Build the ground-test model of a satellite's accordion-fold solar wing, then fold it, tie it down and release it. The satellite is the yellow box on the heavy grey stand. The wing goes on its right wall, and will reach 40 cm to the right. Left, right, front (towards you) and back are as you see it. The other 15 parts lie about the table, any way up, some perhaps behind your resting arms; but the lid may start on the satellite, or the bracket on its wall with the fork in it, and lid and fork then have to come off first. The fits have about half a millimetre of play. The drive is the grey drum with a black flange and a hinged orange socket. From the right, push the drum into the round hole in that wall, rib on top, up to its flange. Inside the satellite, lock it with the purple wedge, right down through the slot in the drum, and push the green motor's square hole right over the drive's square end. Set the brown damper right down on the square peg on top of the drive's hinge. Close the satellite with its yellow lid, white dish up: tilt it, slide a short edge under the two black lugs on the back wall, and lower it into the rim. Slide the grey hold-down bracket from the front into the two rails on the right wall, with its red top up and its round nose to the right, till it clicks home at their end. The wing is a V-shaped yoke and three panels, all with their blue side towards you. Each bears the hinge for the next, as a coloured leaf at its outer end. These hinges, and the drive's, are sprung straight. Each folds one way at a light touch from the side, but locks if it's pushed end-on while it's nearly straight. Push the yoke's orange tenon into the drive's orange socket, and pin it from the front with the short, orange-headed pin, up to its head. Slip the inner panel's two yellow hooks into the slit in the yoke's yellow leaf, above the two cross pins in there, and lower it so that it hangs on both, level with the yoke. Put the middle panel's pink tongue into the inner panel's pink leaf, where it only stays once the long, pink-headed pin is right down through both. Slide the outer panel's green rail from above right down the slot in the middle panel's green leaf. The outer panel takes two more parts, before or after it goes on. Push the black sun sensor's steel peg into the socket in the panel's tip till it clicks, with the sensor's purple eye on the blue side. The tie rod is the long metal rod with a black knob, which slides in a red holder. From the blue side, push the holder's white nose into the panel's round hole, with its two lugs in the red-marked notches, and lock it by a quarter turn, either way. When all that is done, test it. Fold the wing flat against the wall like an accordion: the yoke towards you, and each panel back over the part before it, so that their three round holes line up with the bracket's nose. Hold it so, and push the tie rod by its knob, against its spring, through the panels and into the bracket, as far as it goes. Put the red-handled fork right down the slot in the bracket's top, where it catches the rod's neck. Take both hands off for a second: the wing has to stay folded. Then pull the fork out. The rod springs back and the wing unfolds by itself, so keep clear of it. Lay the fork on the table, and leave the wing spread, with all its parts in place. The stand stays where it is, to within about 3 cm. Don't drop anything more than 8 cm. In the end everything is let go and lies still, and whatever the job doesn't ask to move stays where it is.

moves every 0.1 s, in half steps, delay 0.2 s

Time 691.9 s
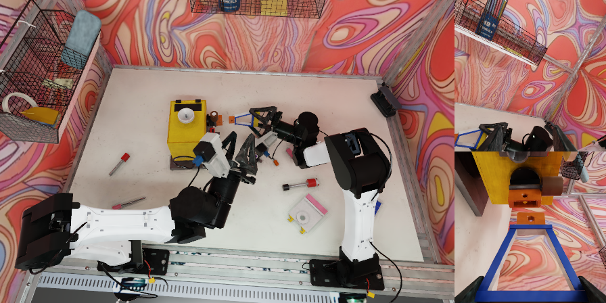C562 R519685382411502546498400501077 L510626329535477591578454458046

R493514508502506499490
R499514508502506499490
R503512510502506499490
R506512511
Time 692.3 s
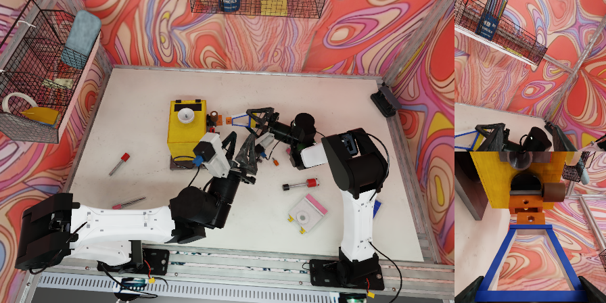C562 R517685381411502546498400500077 L510626329535477591578454458046

R504512509
R504512509
R504512509
R504512509
R504512509
R503512508
R502506506
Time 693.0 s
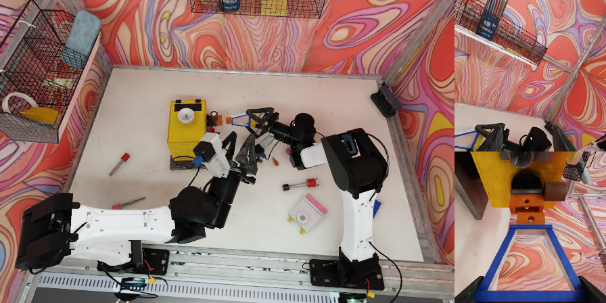C562 R517685382412502547497400500077 L510626329535477591578454458046

R502498503
R502494503
R501494502
R501494502
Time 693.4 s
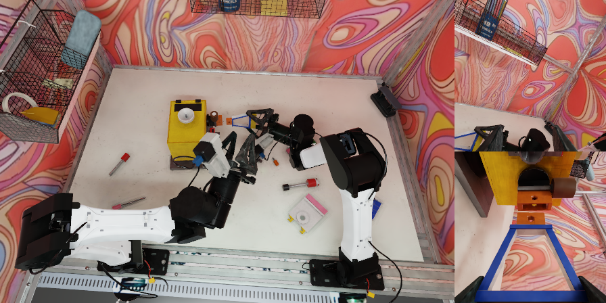C562 R517687382413503549497400501077 L510626329535477591578454458046

R501494502
R501494502
R501494502
R501494502
R501496502
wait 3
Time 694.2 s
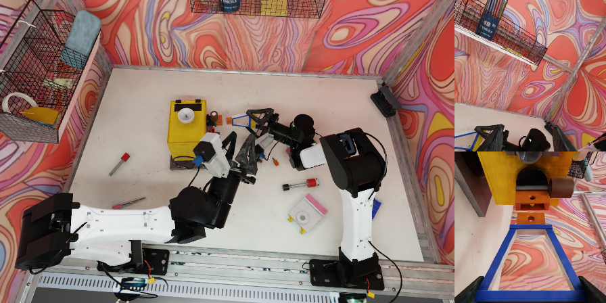C562 R517687382413502549497400500077 L510626329535477591578454458046

R497500502
R492500503
R490500503
R487498502
R486496501
R486498501
R488498501
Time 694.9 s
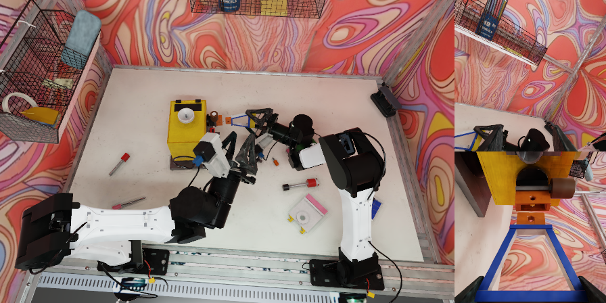C562 R516687383413502549497400500077 L510626329535477591578454458046

R491500502
R491500502
R491500502
R493500500
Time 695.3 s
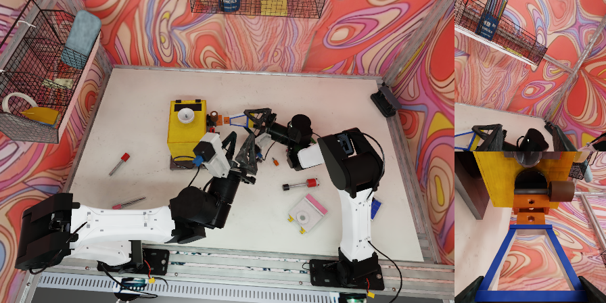C562 R515686383413502549497400499077 L510626329535477591578454458046

R493500500
R496502501
R496502501
R496502501
R496502501
R496500501
R496500501
R496502501
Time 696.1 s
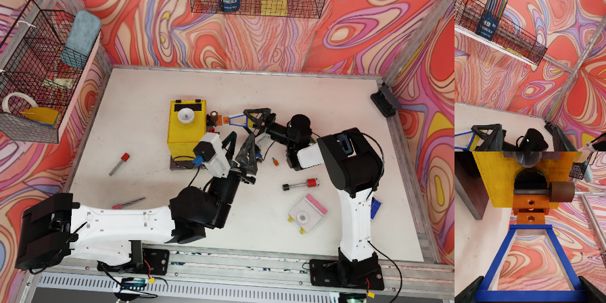C562 R515686383413502549497400499077 L510626329535477591578454458046

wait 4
R496504498497498500490
R495504496
R498504497
R498502497
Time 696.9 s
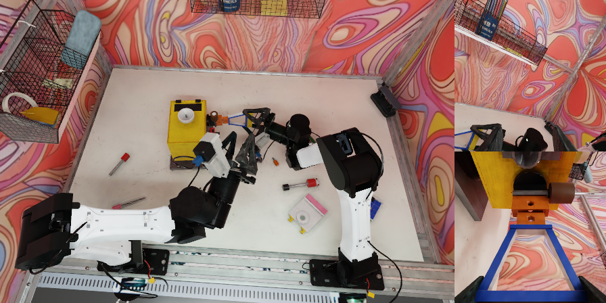C562 R514686383413502549497400499077 L510626329535477591578454458046

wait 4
R498502497500498500490
R496502498
R493502500
R491500502
R491500502
R492500499
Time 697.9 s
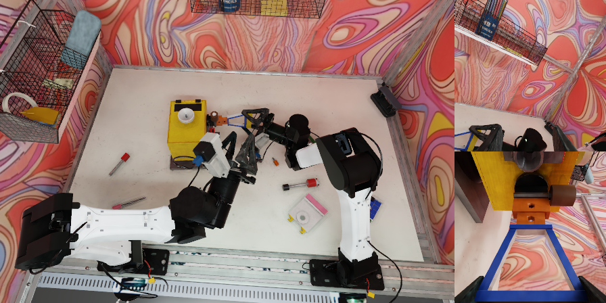C562 R513687383412502548497400499077 L510626329535477591578454458046

R494502499
hold
hold
hold
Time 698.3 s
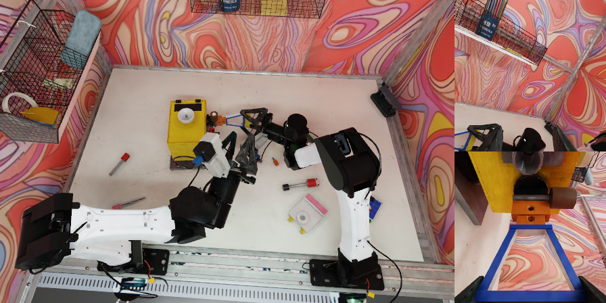C562 R512687383412502548497400499077 L510626329535477591578454458046

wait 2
R494500495
R488500491498496501490
R486500491
R484500492
R480500490
R477500489498494501490
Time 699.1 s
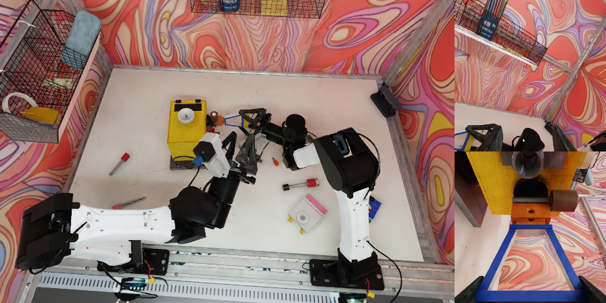C562 R511687382412502548497400499077 L510626329535477591578454458046

R476500488498494501490
R475500486498492501490
R479500485498492501490
R482500486498492501490
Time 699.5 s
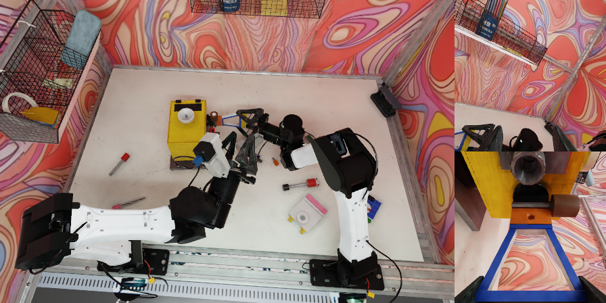C562 R509687382413502548497400499077 L510626329535477591578454458046

R482500486498492501490
R482500486498492501490
R487500489498494501490
R492500493
R498500497498498501490
R501500502498500501490
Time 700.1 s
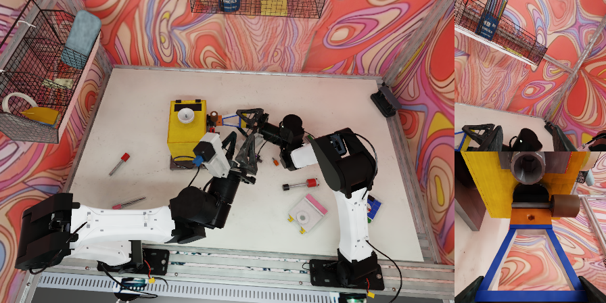C562 R509687383413502549498400499077 L510626329535477591578454458046

R506500505500502500490
R506500505
R506500505
R506500505
R506500505
R506500505
R505500504
R505500504
R505500504
R505500504
R505500504
R505500504
R505500504
R505500504
R504500502
hold
R500500500500500500515
R499500498500500500515
R499500498500500500513
hold
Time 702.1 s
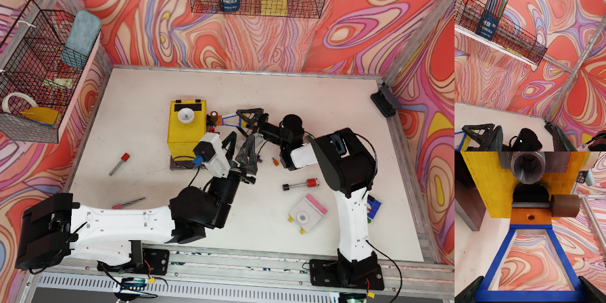C562 R509687383412502548498400499084 L510626329535477591578454458046

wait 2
R508504497
R514506495
R522506489
R528506484
R537504480
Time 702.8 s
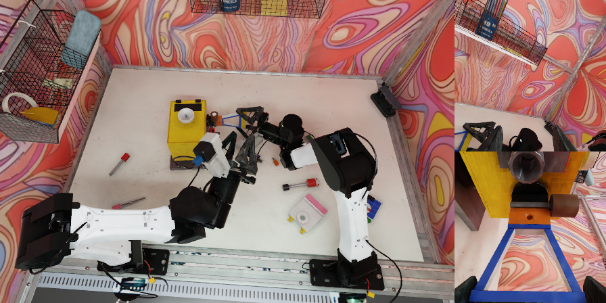C562 R509687383412501548498400499091 L510626329535477591578454458046

R541496478
R529488481
R529488481
R527488483
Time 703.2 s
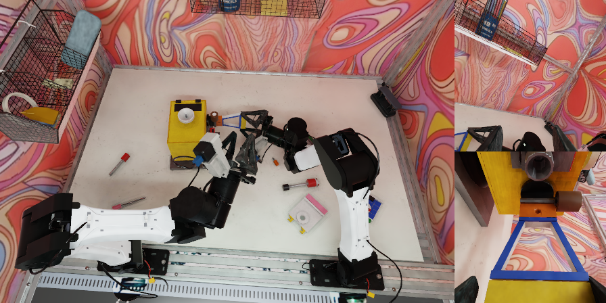C562 R513689381412502548498400500091 L510626329535477591578454458046

R529488481
R524488485
R524488485
R524488485
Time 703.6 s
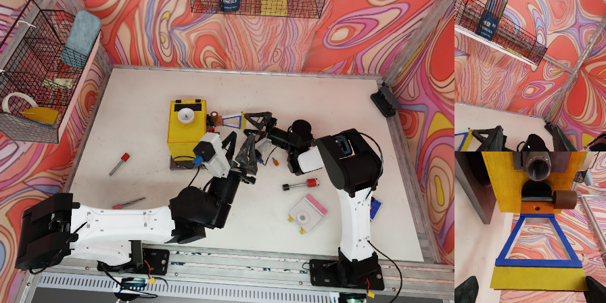C562 R516689379412502548498400499091 L510626329535477591578454458046

R525488484
R527488485
R521486487
R512478489
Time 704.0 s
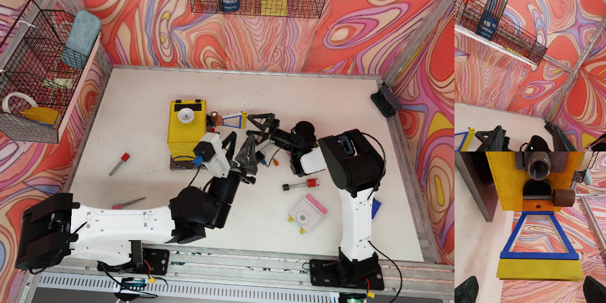C562 R518690378412502548498400500091 L510626329535477591578454458046

R506474491
R506472491
R506472491
R506472491
R506472491
R506472491
R505474494
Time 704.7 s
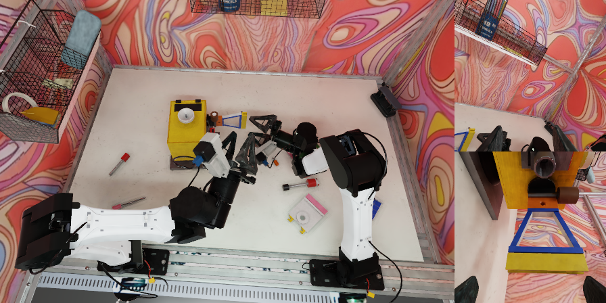C562 R519691377413503548497400502091 L510626329535477591578454458046

R504484499
R503498500
R502504499
R500504500
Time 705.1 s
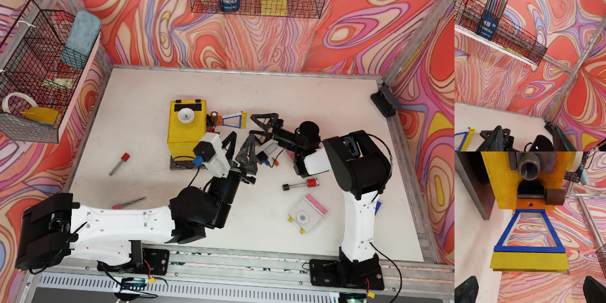C562 R520687377412501548498400499091 L510626329535477591578454458046

R500504500
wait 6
R504494509490504500460
R506486518480506503460
R512472526465510503468
R517456533456514505489
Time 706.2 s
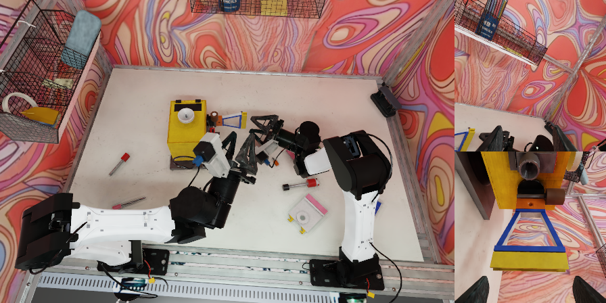C562 R520687377412502548498400501062 L510626329535477591578454458046

R521448532451516504494
R523452528445518503500
R526466518440518502500
R527474510435520503500
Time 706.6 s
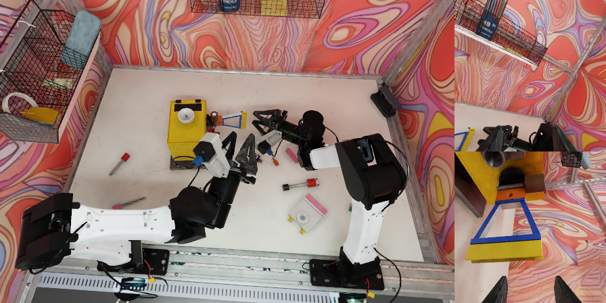C562 R522679380415508552501401517041 L510626329535477591578454458046

R529478499434520504500
R529474489434520504500
R523480488435520503500
R517486490437520502500
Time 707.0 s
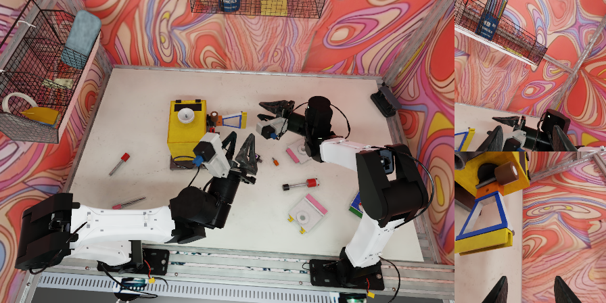C562 R526671381419520555506409541041 L510626329535477591578454458046

R507502500437522502500
R501516504437522502500
R496522505438524501500
R495522504438524501500
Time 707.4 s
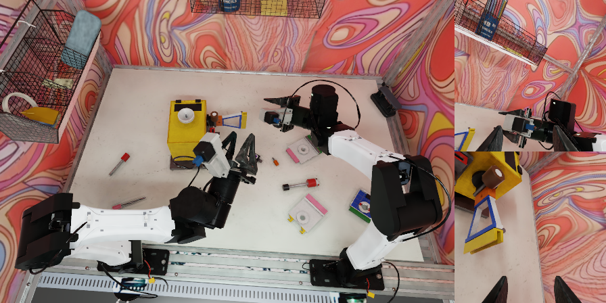C562 R529667381424533556513423563041 L510626329535477591578454458046

R492526499439526498500
R492532496438526496500
R495540494436528495500
R499546488435528493500
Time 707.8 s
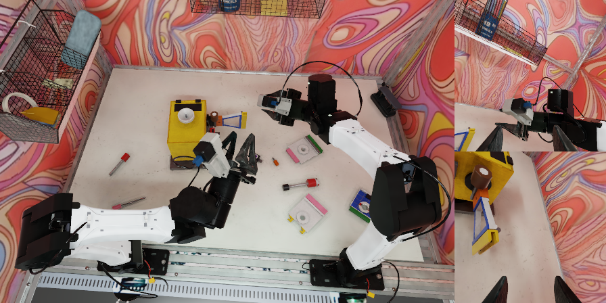C562 R529665383430545556523440577041 L510626329535477591578454458046

R501544482437530492500
R502540476438530491500
R503534470440530489500
R505532466442532488500
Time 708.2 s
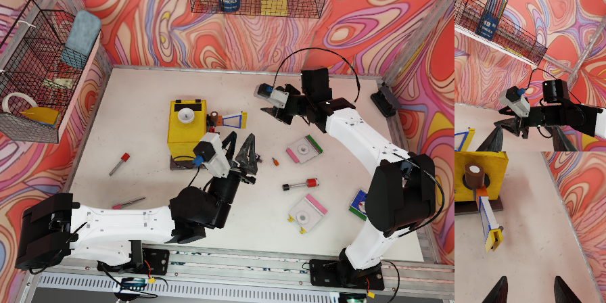C562 R529667383438559552534461586041 L510626329535477591578454458046

R509530458442532486500
R513530453442534486500
R516526448443534483500
R520524443444534482500
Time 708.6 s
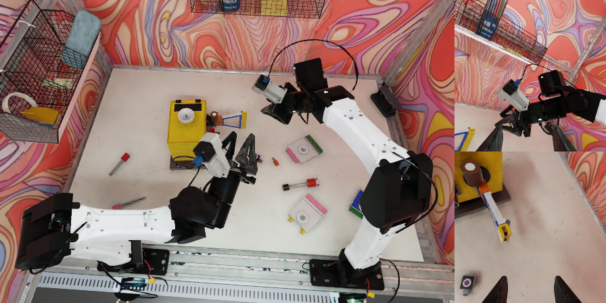C562 R530667380448572545546479586041 L510626329535477591578454458046

R522530439445534479500
R524536435445534476500
R525562437447536475500
R528582437447538472500
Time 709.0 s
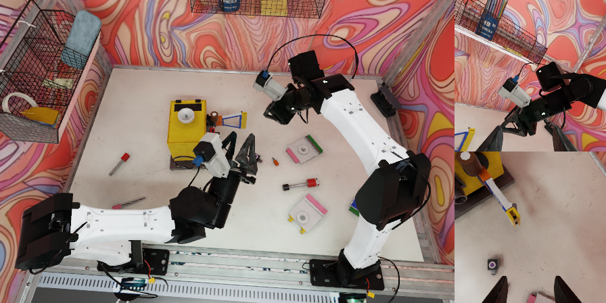C562 R533666374459584537559494580041 L510626329535477591578454458046

R529600439451538471500
R528608440453536470500
R522590449462526476500
R523586451464526474500
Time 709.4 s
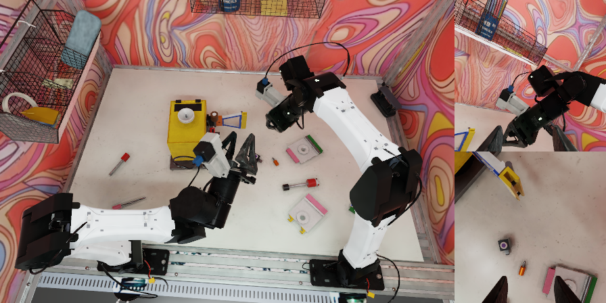C562 R536674367473593525573503568041 L510626329535477591578454458046

R526582448467526475500
R522572452471522477500
R522572449472520476500
R518566454475516476500
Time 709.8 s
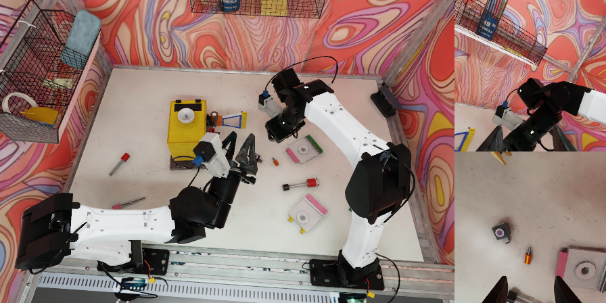C562 R539685362485598515582504557041 L510626329535477591578454458046

R520562456476516478500
R516554461479512481500
R515550467481508484500
R513544471485504486500
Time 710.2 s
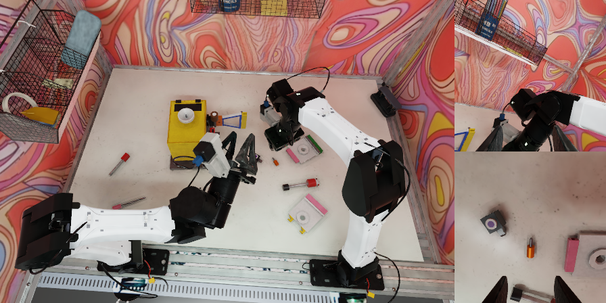C562 R541692358493599508587503548041 L510626329535477591578454458046

R510542473486500488500
R505542476487500489500
R503540480489498488500
R503540480489498488500
